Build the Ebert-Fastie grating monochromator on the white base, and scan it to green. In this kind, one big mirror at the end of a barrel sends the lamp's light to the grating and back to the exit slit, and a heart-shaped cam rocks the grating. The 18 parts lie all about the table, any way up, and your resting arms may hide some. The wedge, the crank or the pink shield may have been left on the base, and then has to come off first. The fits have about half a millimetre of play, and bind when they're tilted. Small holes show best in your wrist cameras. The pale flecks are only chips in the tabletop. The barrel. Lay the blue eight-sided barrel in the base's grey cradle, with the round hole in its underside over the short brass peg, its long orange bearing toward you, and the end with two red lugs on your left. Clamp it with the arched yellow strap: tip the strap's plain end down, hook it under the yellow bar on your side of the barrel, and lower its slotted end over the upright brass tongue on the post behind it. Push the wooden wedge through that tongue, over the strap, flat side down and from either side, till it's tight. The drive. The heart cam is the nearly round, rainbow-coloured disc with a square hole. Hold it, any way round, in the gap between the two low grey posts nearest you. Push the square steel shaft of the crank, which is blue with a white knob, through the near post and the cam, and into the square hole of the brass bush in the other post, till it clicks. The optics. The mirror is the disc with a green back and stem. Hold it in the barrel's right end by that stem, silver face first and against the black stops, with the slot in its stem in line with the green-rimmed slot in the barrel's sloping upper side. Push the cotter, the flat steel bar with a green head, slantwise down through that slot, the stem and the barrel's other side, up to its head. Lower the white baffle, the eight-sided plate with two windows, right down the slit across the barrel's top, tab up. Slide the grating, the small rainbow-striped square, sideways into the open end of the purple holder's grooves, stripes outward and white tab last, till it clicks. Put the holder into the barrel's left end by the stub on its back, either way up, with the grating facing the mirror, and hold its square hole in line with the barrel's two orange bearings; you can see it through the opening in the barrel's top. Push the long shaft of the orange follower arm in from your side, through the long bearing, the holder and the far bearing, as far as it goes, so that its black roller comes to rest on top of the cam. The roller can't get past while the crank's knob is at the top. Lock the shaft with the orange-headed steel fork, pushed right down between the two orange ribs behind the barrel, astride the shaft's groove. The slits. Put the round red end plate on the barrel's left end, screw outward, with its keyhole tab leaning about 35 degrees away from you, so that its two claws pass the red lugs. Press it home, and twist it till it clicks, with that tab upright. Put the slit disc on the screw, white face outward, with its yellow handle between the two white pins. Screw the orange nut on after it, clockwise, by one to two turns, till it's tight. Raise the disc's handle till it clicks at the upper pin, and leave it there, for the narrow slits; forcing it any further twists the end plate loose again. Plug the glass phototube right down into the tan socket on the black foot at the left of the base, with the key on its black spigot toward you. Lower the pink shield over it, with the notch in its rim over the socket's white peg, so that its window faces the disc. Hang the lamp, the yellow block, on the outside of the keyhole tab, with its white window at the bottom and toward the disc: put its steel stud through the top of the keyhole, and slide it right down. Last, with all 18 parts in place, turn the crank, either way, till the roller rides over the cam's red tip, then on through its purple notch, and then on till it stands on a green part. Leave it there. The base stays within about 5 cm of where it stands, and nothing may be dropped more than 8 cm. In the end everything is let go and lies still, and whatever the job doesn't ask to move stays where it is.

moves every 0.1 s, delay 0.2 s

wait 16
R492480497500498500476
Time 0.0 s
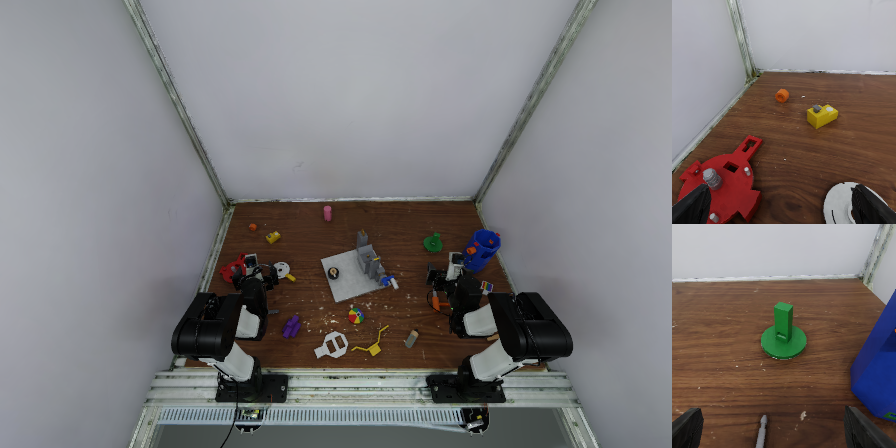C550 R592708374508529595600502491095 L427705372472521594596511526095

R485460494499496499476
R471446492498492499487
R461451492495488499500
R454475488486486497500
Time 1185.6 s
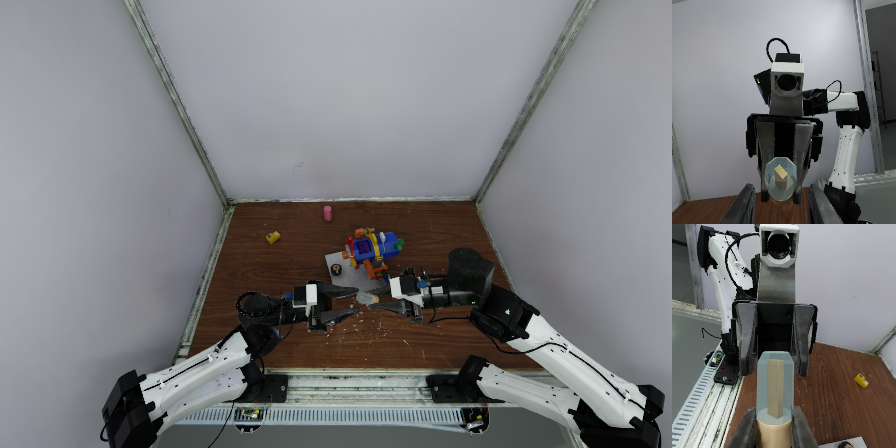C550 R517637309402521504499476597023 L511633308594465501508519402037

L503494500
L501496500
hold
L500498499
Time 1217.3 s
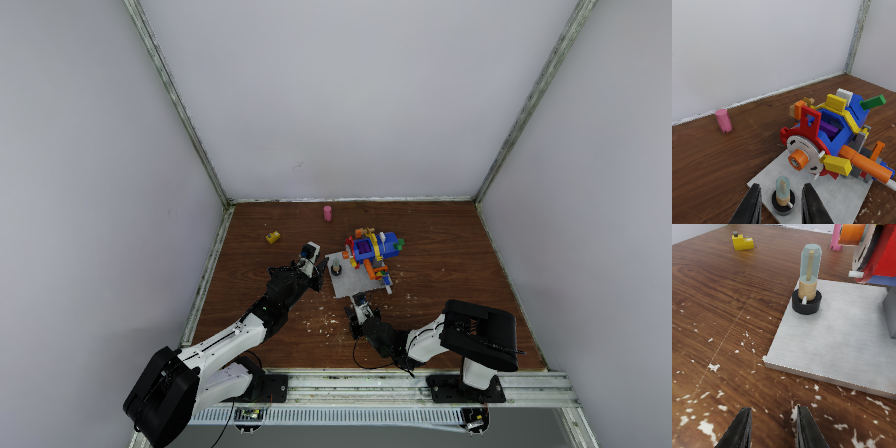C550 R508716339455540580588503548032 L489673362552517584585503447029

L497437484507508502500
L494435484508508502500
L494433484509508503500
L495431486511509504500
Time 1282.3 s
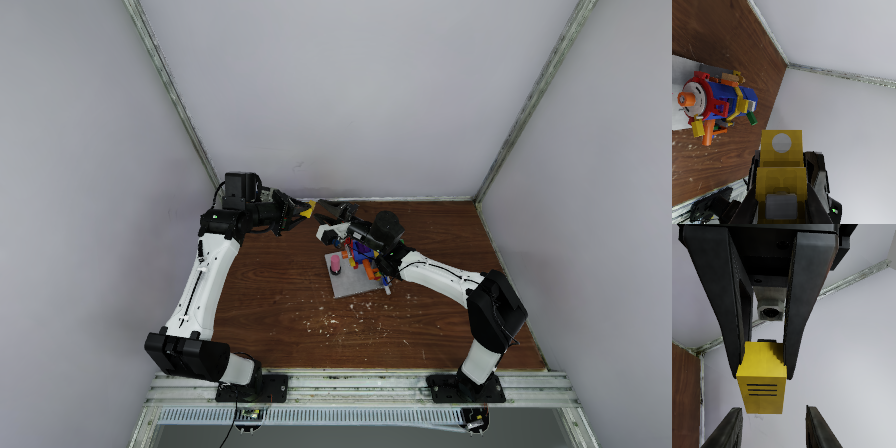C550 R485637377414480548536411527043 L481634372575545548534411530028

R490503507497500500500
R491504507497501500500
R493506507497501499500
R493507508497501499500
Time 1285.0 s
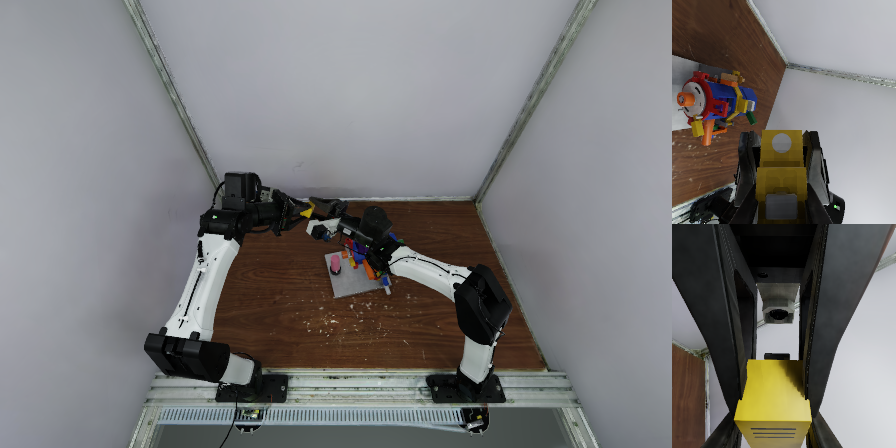C550 R479638380414482548535412530043 L481634372575545548534411530028

R500500500501500500485
R500500500500500500488
R500500500500500500488
R500500500500500500488
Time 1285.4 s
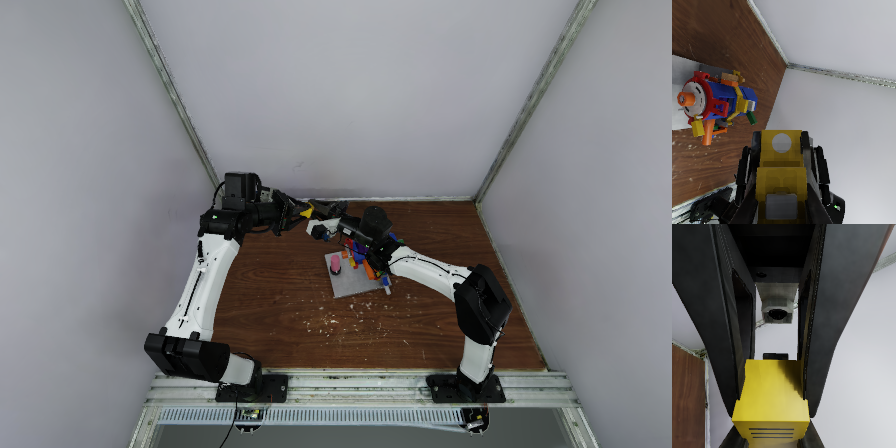C550 R479638381414482548535412530028 L481634372575545548534411530028

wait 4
L500500500500501500514
L500500500500500500509
L500500500500500500506
hold
R501497499
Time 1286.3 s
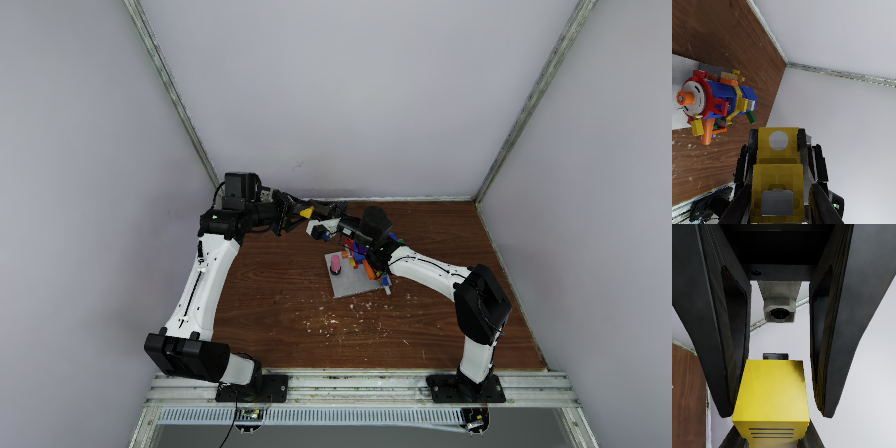C550 R479639381414483548535411531028 L481634372576545548534411530037

R501497499
R501497499
R501497499
R501497499
R501497499
R501498499
R501497499
R501497499
R501497499
R501497499
R500498499
R501497499
R501498499
R500498499
R501498499
R500504495493499499490 L492496495
R500511491486498498490 L485492491
R497520488479498497490 L479488485
R494525485475498496490 L476482480
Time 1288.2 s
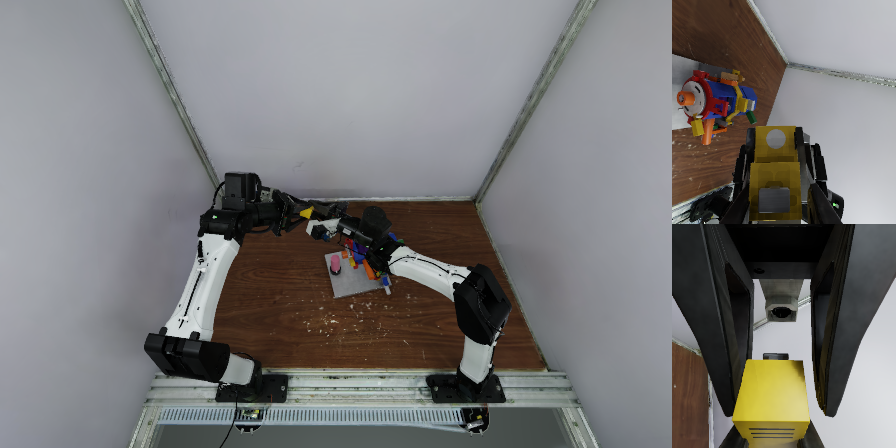C550 R479640381414484549535412533028 L480634372575545548534411531037

R493530483474499495490 L474481474507503504500
R492536484472499494490 L472484470512504509500
R492542484471500492490 L473492470517505514500
R494540484471501493490 L476503472517505517500
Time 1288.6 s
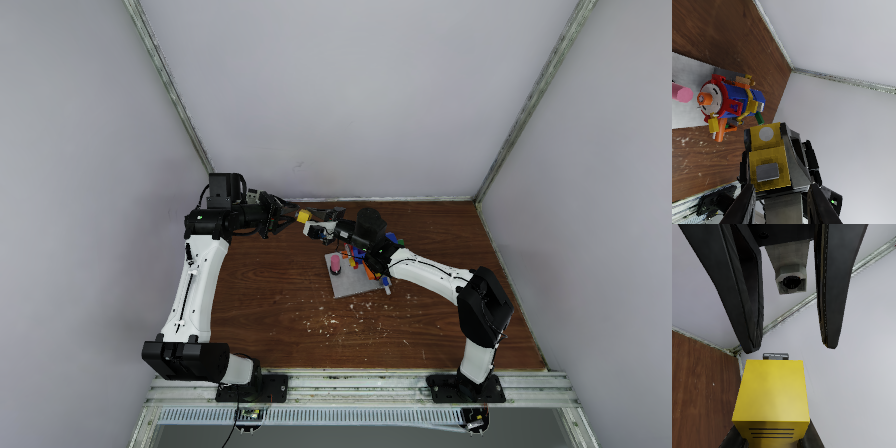C550 R476646377413497550533421551028 L471633369573547550536412532037

R496538484472502493490 L480514475516506520500
R496536482473503494490 L480523480514505522500
R497535481474504493490 L479525483514504524500
R497534480474504493490 L478525484514504525500
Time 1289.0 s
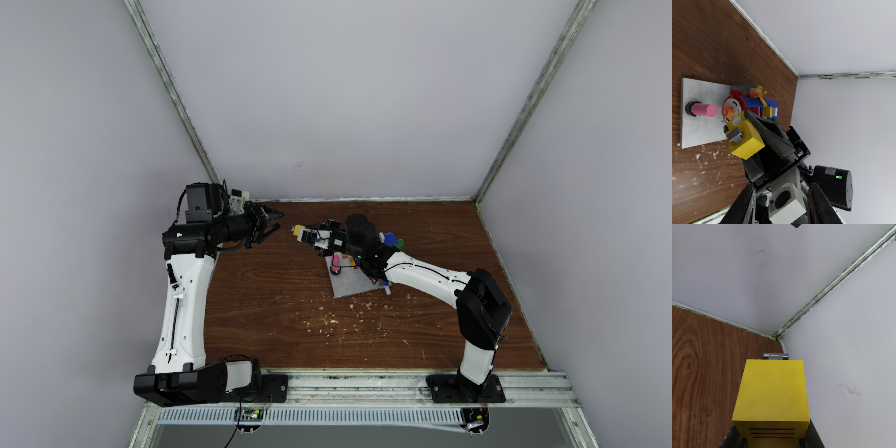C550 R474659372414517549528436572028 L464633361567549556550415514037

R498534479474505492490 L478525483514504525500
R499535479474506492490 L477525484514504526500
R501539478474507491490 L478527484513504526500
R502542477474507490490 L478526486513505527500
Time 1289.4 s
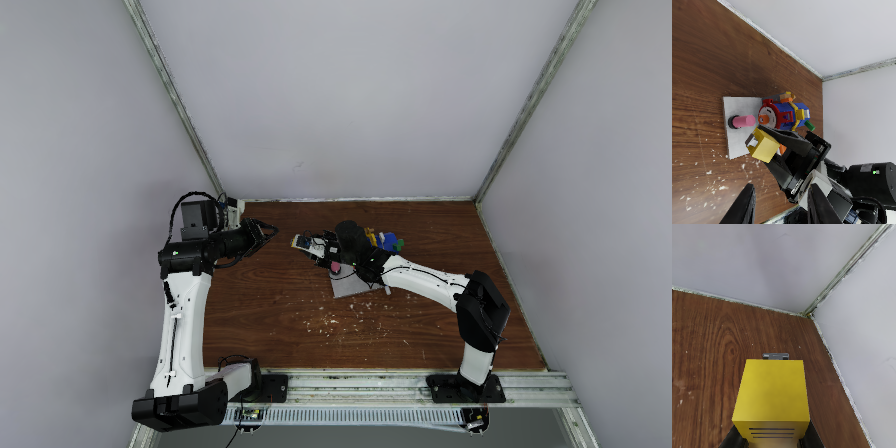C550 R472668366418534546527453584028 L458641355557555561568427501037

R504545476474508488490 L478526487512505527500
R506546475475508488490 L478526489512506528500
R509546473475509487490 L478527489512506528500
R511545472476510486490 L478528489511506529500
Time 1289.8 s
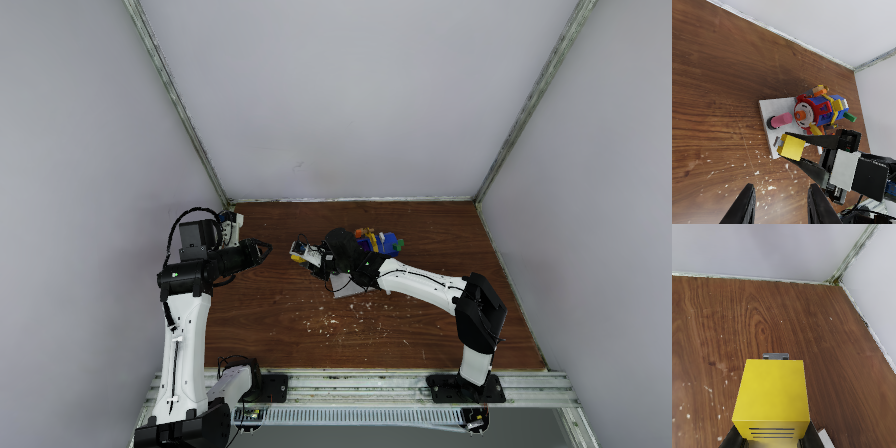C550 R472678359425551541531472591028 L452650350546560565584446491037

R513545470477511485490 L477529490510506529500
R515543470478511484490 L477529491509507529500
R518542469479512483490 L477533492508507529500
R521541469479513483490 L479536493507507529500
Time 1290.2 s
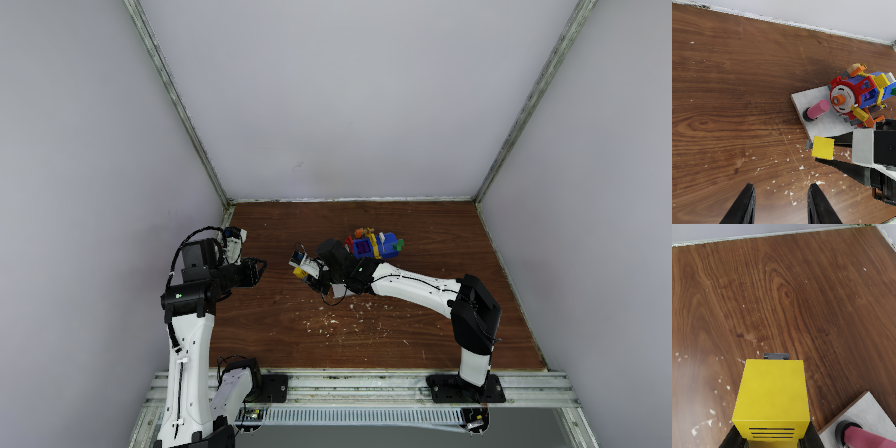C550 R475689350436568535537488592028 L446660345533565568594471482037

R524540468481514482490 L485524497506505521500
R526540467481514481490 L489510501505503513500
R529539467483515480490 L493497505505502507500
R532538467484515479490 L495497505503501504500
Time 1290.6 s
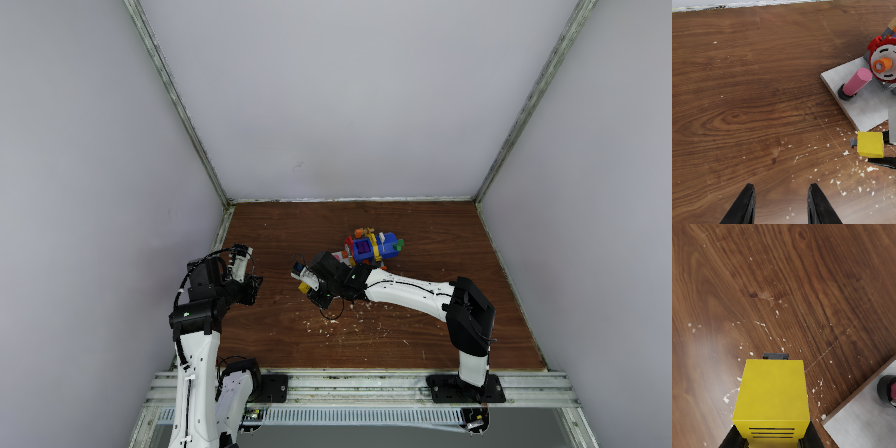C550 R479699341451582528547498588028 L441671341522568570597495475037

R532537470487514480490 L497499503
R530534475489512482490 L498500502
R527531480492510484490 L498500502
R525528483493508486490 L498500501
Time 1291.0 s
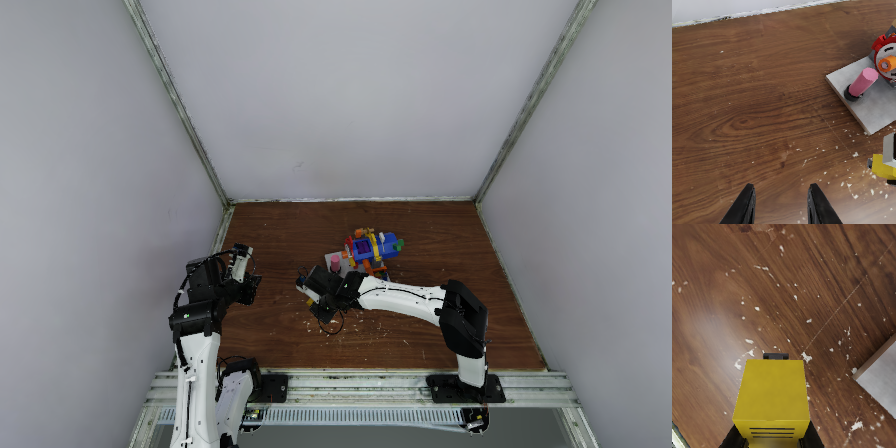C550 R485708332468592522559501581028 L440670342520567572596500473037

R521527487495505489490 L499500501
R518528490496503491490
R517528492496501492490
R513525494497500493490 L498500501
